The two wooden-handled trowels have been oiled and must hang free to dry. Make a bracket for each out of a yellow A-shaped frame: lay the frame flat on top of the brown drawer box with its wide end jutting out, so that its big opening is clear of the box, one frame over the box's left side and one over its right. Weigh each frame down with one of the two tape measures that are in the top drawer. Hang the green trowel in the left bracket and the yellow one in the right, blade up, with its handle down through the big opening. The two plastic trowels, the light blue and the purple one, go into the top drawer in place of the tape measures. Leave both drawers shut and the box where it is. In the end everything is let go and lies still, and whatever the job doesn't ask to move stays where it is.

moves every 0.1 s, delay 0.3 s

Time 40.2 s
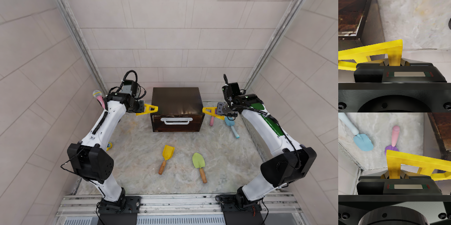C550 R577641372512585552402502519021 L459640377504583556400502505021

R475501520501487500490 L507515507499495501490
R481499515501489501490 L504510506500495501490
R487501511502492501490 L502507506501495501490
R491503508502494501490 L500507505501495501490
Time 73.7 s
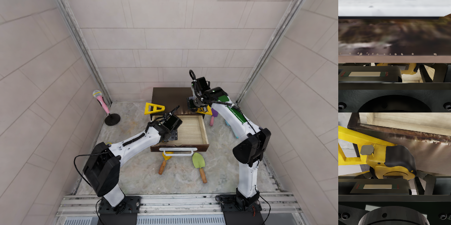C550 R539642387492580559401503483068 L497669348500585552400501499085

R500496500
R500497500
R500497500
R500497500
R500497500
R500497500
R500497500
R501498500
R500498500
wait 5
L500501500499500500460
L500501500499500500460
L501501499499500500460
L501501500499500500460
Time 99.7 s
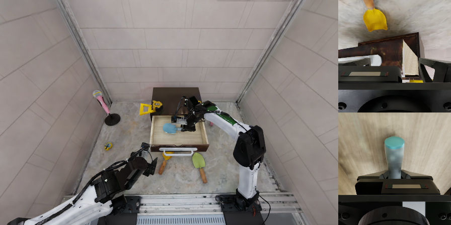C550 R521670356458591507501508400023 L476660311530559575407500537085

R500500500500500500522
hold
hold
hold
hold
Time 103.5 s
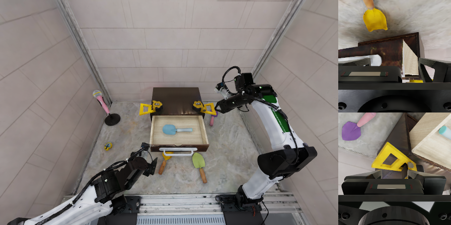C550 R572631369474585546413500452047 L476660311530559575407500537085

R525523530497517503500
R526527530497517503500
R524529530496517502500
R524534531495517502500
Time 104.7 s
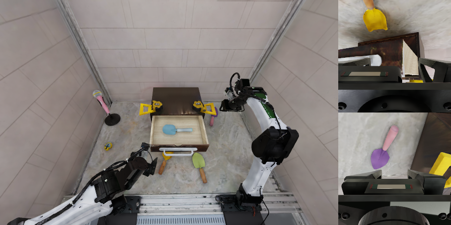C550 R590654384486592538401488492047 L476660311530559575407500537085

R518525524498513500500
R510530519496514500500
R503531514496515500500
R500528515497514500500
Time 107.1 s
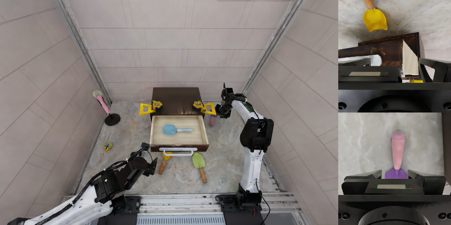C550 R590682393497597525407488535047 L476660311530559575407500538085

R500497501
R500498500
R500498500
R500498500
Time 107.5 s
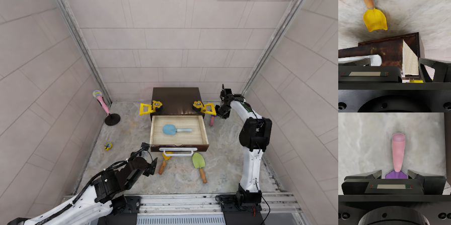C550 R590684393497597524407489535047 L476660311530559575407500538085

R500498500
R500498500
R500498500
R500498500
R500498500
R500498500
R500498500
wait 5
R500506506
R500515512500501500500
R499524517
R499533519
R499532514
R500528510
R500521508
R500518508
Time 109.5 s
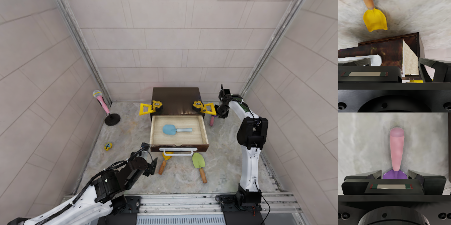C550 R590689397497597525407488536047 L476660311530559575407500538085

R500521506
R500522503
R500523500
R500524498
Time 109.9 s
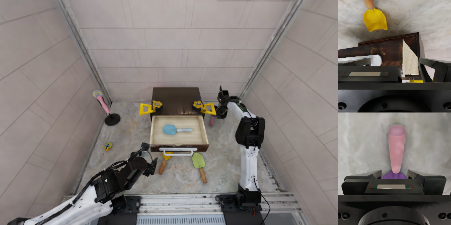C550 R590692400497597526407488535047 L476660311530559575407500538085

R500525498
R500526497497502500500
R499523498
R499521498
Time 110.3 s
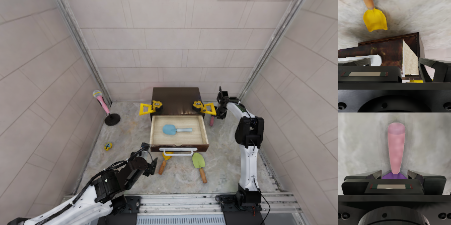C550 R590694401497596527407488535047 L476660311530559575407500538085

R500519497
R500518497
R499518496
R499517496
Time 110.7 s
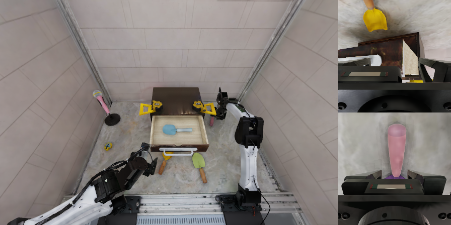C550 R590696401497596527408487536047 L476660311530559575407500538085

R499516496
R500511497
R500504499
R501498501
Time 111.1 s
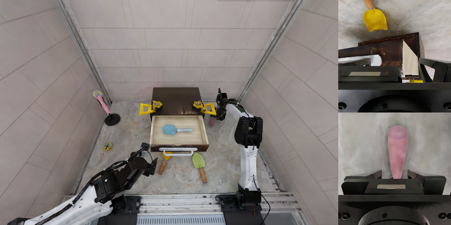C550 R590700400497597525408488537047 L476660311530559575407500538085

R501497502
R500497501
R500497501
R500497501
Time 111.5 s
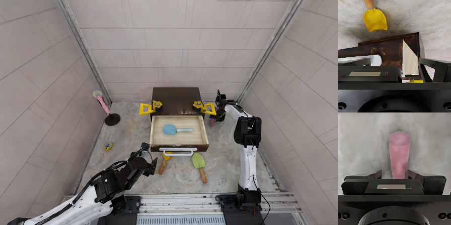C550 R590701400498597524408489537047 L476660311530559575407500538085

R500497501
R500497501
R500497501
R500498501
R500498501
R500498501
R500497501
R500498501
R500498501
R500498501
R500498501
R500498501
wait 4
R500499500500499500460
R500499500500499500460
R500500499500500500471
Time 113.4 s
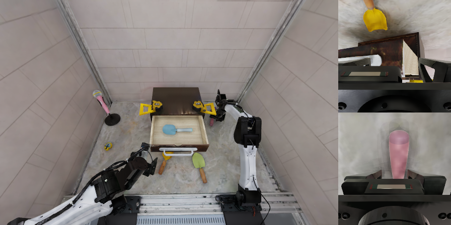C550 R590701400498597524408489537047 L476660311530559575407500538085

R500500499500500500479
R500500499500500500478
R500500499500500500479
hold
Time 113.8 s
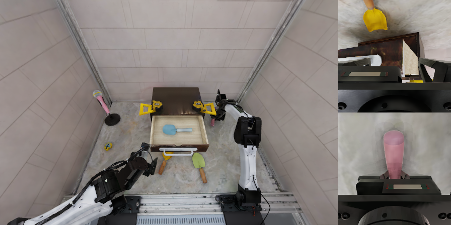C550 R590701400498597525408489537022 L476660311530559575407500538085

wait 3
R503489499502497500490
R505478500503495500490
R509459501506492500490
R511441502509489500490
R515427503512487500490
R517420504513486500490
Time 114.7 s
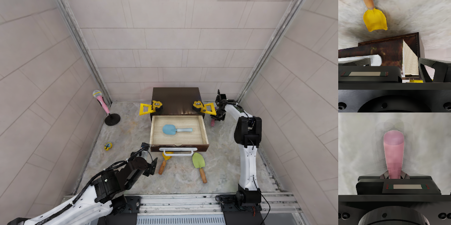C550 R590700400498597524407489535022 L476660311530559575407500538085

R514420502513484499490
R509423498513481499490
R501432488511477497490
R495437481510474496490
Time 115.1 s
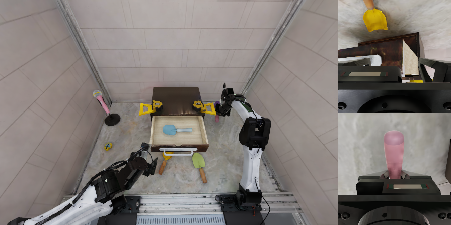C550 R595679401495594535403487522022 L476660311530559575407500538085

R490442477510473495490
R487447475510472494490
R486454473510472493490
R485458473510472493490
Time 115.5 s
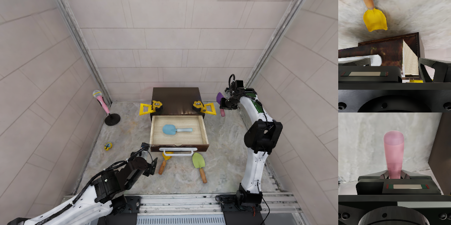C550 R594660398490590543401489499022 L476660311530559575407500538085

R483460473510472493490
R480459474510472492490
R472462473510471493490
R465466471509470493490
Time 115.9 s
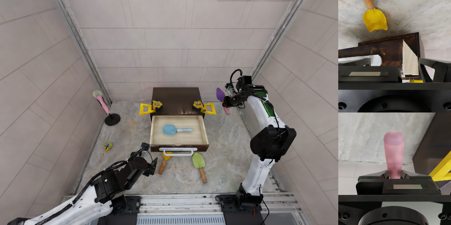C550 R592648391486587548403497478022 L476660311530559575407500538085

R459475470507471495490
R458480471506473496490
R463486476505477498490
R463490478504479499490
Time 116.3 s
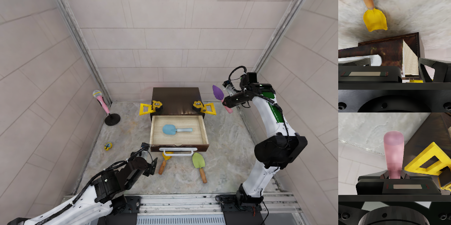C550 R584637383480583552412508454022 L476660311530559575407500538085

R461492478503480499490
R457493477503480499490
R467493482503485500490
R468493482503485501490
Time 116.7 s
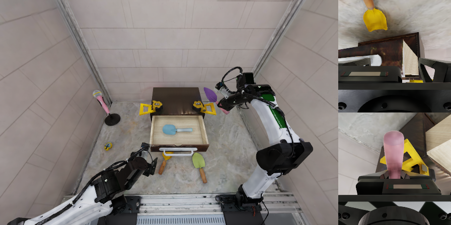C550 R573633376472582550424513436022 L476660311530559575407500538085

R467494482503485501490
R459495479503483501490
R464494482502485502490
R465493483503485502490
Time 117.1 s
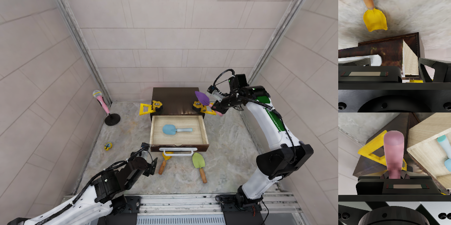C550 R562633370467582546435516425022 L476660311530559575407500538085

R465493483503485502490
R460493480503484502490
R465493482503486502490
R466493482503486502490
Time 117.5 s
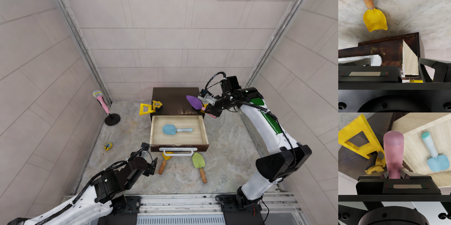C550 R551633365461582541447517417022 L476660311530559575407500538085

R466493482503485502490
R459494479503483502490
R467494483503486503490
R468499483501486502490
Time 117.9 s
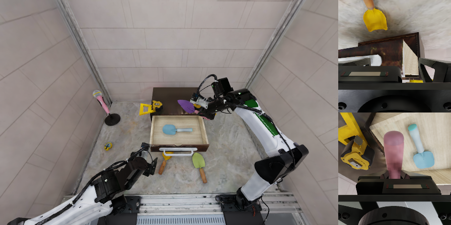C550 R540633360457582537459518411022 L476660311530559575407500538085

R468504482500486501490
R464508479499484500490
R468521476495484497490
R477533477491486494490
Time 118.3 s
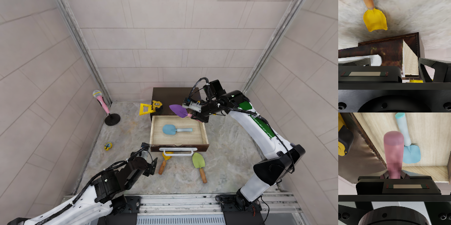C550 R530633353452582532472520406022 L476660311530559575407500538085

R486538481489490493490
R495544481487492491490
R502547482486494491490
R505540485488496492490
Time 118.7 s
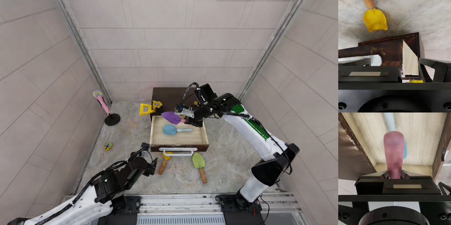C550 R522637346451584523486519403022 L476660311530559575407500538085

R508542486487497491490
R509541487487498491490
R508536489489498492490
R505536490489499492490
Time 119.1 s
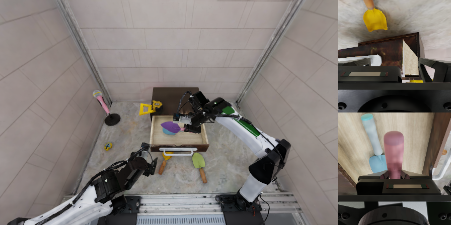C550 R523648341458590512491509401022 L476660311530559575407500538085

R502533492489500492490
R501528493490500493490
R499527492490501493490
R498523492491501494490
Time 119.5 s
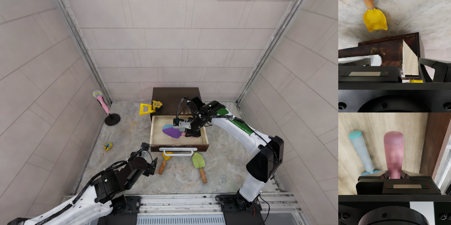C550 R525658339465594503492500400022 L476660311530559575407500538085

R497521493491502495490
R498519494492502495490
R498517495492502496490
R498515495493502496490
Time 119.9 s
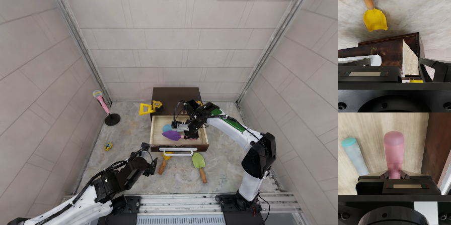C550 R524663338469595499492496400022 L476660311530559575407500538085

R498514495493502496490
R497513495493502496490
R497510495494501497490
R498507496495501498490
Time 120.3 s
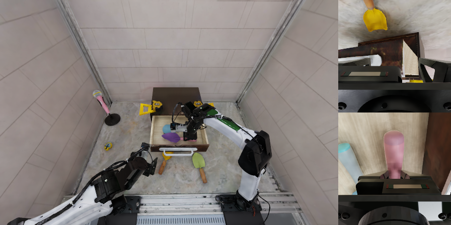C550 R524668337473596495491492401022 L476660311530559575407500538085

R498504497496501499490
R499503497496501499490
R499503497496501499490
R499503497496501499490
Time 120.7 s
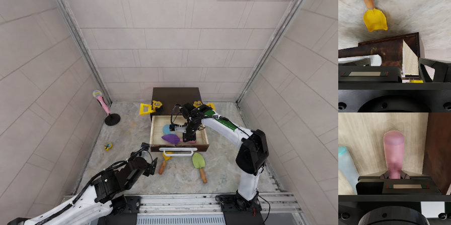C550 R523670337475596493490490401022 L476660311530559575407500538085

R499503497497501499490
R499502497
R499500498
hold
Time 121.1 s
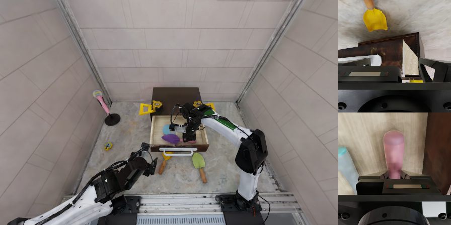C550 R523670337475597492489489401022 L476660311530559575407500538085

hold
hold
hold
R499500500500499501527 L500500500500500499460
